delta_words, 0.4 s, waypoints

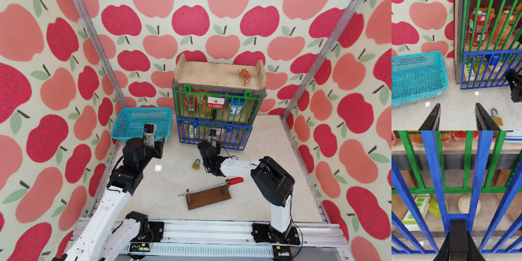R 91 732 524, 15 26 95, 99 0 -16, 17. L -165 582 416, 25 34 91, 97 0 -26, 41. Camera 867, 0 78 62, 100 0 0

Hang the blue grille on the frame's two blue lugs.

R left 4 up 1 away 14 ccw 1 tipleft 1 close 17 L right 0 open 1
